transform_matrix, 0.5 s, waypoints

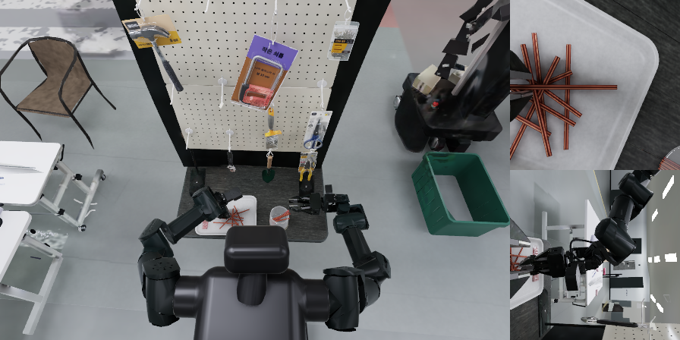R 455 -151 227, 2 100 -9, 100 -2 0, 24. L 486 151 41, 12 -24 -96, -90 -44 0, 14. Camera -160 -28 1394, 56 3 -83, 3 -100 -2
right matrix: 0.001 1.000 0.025 0.455 0.087 -0.025 0.996 -0.151 0.996 0.002 -0.087 0.227; gripper: 0.024
left matrix: 0.424 -0.897 0.124 0.486 -0.864 -0.442 -0.242 0.151 0.272 -0.005 -0.962 0.041; gripper: 0.014

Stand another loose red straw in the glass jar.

left matrix: 0.426 -0.896 0.123 0.485 -0.862 -0.443 -0.245 0.150 0.274 -0.001 -0.962 0.029; gripper: 0.000
